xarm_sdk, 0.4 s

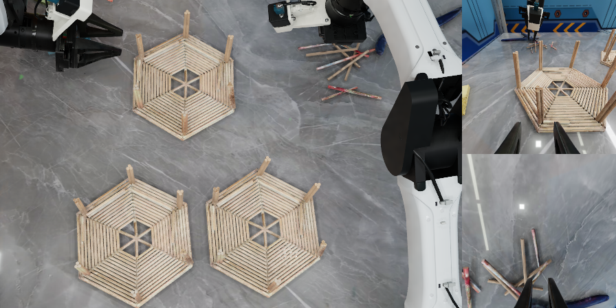R 528 -222 53, 17 3 -98, 98 5 17, 18. L 503 137 58, -1 -98 -21, -100 1 -2, 34. Camera 0 2 875, 35 -6 -94, -2 -100 5
right.set_servo_cartesian([527.9, -222.1, 53.3, 170.0, -1.2, 93.2])
right.set_gripper_position(161)
left.set_servo_cartesian([502.9, 136.7, 57.9, -175.9, -77.6, -94.6])
left.set_gripper_position(310)

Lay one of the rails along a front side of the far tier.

right.set_servo_cartesian([518.6, -222.1, 43.4, 173.0, -0.6, 93.7])
right.set_gripper_position(159)
left.set_servo_cartesian([500.6, 139.1, 57.1, -190.1, -79.4, -80.5])
left.set_gripper_position(308)
